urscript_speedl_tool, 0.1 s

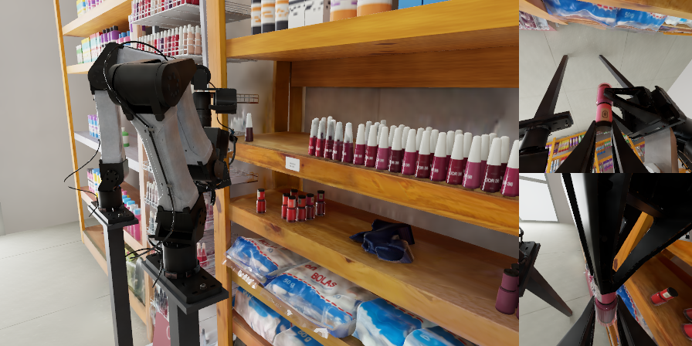R -145 255 979, -23 35 91, 94 -16 30, 28. L -159 208 994, 2 93 -37, 62 -30 -72, 21. Camera 379, 0 23 97, 100 0 0

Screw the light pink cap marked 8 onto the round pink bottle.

speedl(in_tool([0.000, 0.000, 0.000, 0.00, 0.00, 0.00]), a=5) # right
rq_move(214) # right
speedl(in_tool([0.014, 0.008, -0.010, -0.04, 0.08, 0.02]), a=5) # left
rq_move(235) # left
